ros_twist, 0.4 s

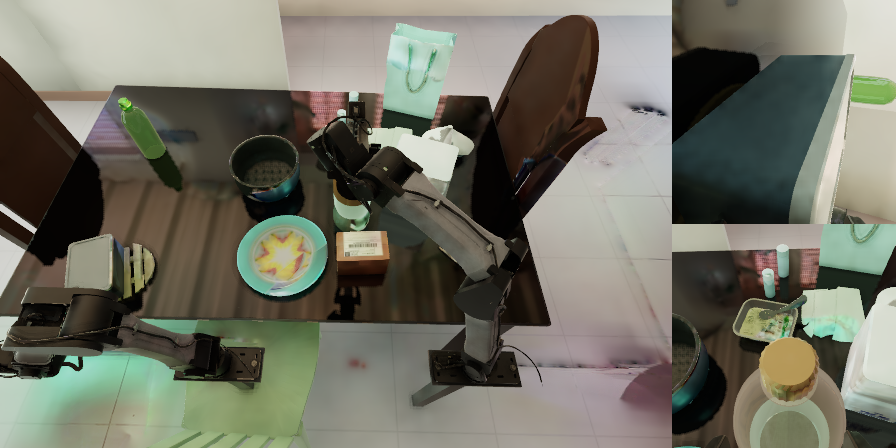R 370 -13 354, 86 -3 -50, -4 -100 0, 54. L 132 664 76, 92 19 -35, 34 7 94, 54. Camera -162 10 923, 52 2 -85, 2 -100 -1

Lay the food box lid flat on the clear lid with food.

right_twist: {linear: {x: 0.000, y: 0.000, z: 0.000}, angular: {x: 0.00, y: 0.00, z: 0.00}}
right_gripper: {position: 0.053}
left_twist: {linear: {x: 0.000, y: 0.000, z: 0.002}, angular: {x: 0.00, y: 0.00, z: -0.01}}
left_gripper: {position: 0.000}
